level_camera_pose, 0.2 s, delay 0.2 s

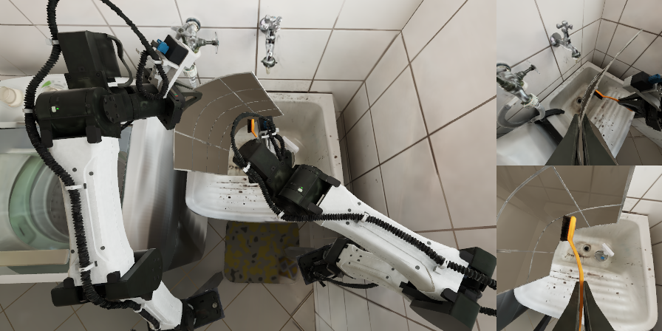R 39 556 219, -11 74 67, 99 1 16, 5. L -111 407 294, 65 55 52, 63 -1 -78, 6. Camera 1038, 0 95 32, 100 0 0
R510639305489574567599501516005 L472602324565555552563499422006

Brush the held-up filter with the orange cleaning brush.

R528647305491580559599499516000 L473604325565555552563500422000
